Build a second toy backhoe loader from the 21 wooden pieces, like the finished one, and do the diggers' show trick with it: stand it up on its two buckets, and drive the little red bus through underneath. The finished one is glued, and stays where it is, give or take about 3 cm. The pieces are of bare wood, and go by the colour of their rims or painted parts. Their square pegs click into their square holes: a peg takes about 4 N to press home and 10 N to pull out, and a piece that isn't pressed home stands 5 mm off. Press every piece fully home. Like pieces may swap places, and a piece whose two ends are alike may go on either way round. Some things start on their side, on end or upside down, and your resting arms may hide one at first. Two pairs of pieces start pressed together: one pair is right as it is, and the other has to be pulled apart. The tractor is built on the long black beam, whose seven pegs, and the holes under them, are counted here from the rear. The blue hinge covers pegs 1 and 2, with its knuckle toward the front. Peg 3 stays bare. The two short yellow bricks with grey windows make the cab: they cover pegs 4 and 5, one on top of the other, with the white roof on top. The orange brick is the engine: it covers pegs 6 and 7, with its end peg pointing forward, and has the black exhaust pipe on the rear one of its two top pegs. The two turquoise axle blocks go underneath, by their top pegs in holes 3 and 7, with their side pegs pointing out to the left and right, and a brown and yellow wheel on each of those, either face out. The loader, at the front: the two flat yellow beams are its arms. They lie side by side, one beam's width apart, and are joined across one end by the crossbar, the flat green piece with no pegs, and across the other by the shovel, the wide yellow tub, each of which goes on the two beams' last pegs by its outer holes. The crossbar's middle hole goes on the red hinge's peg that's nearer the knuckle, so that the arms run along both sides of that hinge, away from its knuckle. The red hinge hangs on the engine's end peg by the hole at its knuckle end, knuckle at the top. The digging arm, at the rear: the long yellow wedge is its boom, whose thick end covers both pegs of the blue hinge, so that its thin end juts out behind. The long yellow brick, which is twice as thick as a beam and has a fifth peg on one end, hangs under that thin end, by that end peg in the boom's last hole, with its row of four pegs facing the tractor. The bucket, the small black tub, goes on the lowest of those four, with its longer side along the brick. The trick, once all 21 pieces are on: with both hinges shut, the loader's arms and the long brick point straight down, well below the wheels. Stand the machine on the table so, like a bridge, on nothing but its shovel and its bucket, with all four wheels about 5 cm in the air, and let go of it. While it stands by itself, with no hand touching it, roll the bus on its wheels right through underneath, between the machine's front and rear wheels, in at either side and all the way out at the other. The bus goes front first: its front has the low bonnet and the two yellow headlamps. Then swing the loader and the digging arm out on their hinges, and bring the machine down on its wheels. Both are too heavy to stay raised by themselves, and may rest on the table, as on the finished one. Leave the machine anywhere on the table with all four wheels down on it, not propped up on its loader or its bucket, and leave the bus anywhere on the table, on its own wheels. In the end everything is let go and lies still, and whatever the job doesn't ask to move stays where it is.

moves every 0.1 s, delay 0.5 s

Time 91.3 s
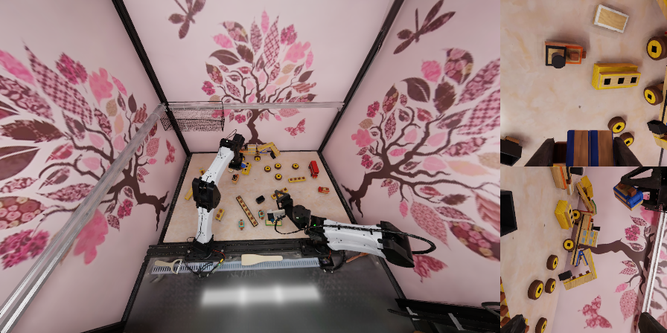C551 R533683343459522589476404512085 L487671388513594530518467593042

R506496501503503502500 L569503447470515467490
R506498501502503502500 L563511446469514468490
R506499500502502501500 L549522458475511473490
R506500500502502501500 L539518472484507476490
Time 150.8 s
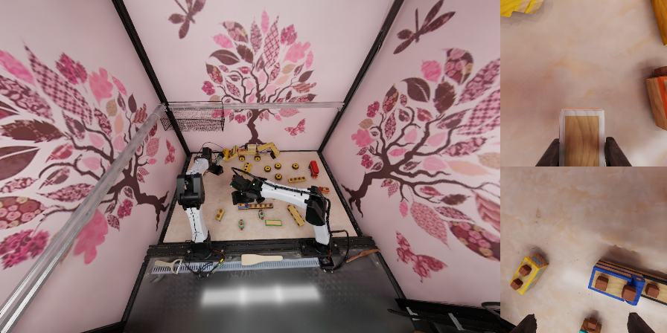C551 R481690345462592511589533532068 L447700399531587539585493448031

R490508492502482523500 L501494420502491502490
R492514492501487515500 L501498417500491501490
R495513493499490510500 L500503425498491501490
R497510493498492507500 L498508434496491502490
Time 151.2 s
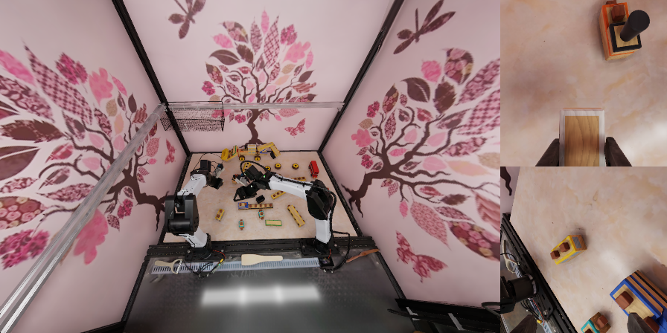C551 R479689346429566475548571552068 L450696368527586542588495454031

R498507493498493506500 L496516452494492502490
R499507493497494506500 L495522463494493503490
R500508493497494505500 L494525476494494503490
R500509493497494504500 L494524485496495503490
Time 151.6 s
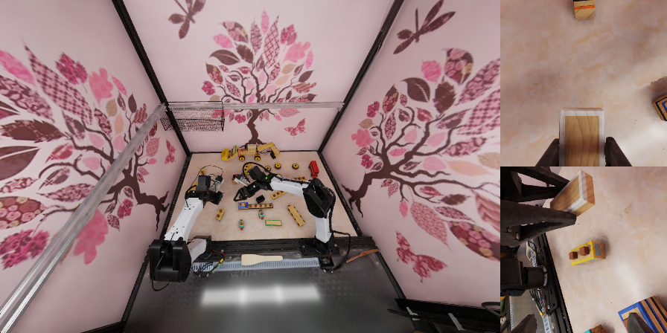C551 R477690345423556470532574559068 L454691344526583550591497458031

R501509493496495504500 L494519492497496503490
R501509493496495504500 L495515495499497502490
R501509493496495504500 L496511498500498502490
R501508493496495504500 L496511499501498502490
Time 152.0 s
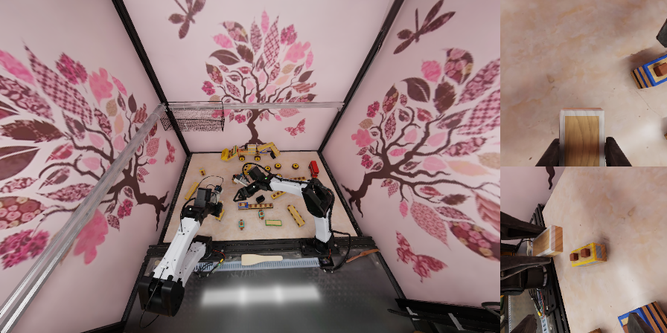C551 R476689346422555470529574560068 L455693331524583550592496461031

R501508493496495503500 L497510500501498502490
R501508493496495503500 L497510501502498502490
R501508493496495503500 L497508502502498502490
R501508493496495503500 L496506502502498502490
